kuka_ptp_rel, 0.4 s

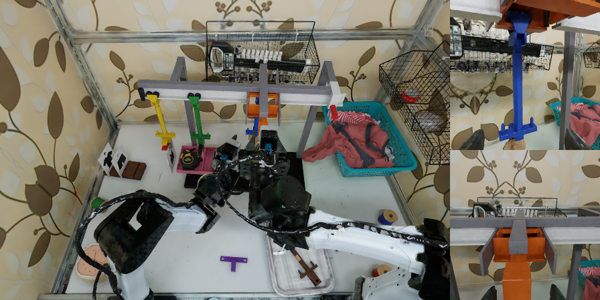R joints 66 86 64 47 71 -25, 297 -35 415, 98 -11 14, -11 -99 -1, 43. L joints -42 103 44 75 -13 4, 384 0 288, 83 -47 29, -49 -87 0, 68. Camera -115 49 881, 62 2 -78, 0 -100 -2

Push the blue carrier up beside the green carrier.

R: PTP_REL {A1 -0.47, A2 -0.33, A3 0.36, A4 -1.60, A5 -0.03, A6 0.52}
R: GRIP(42.2)
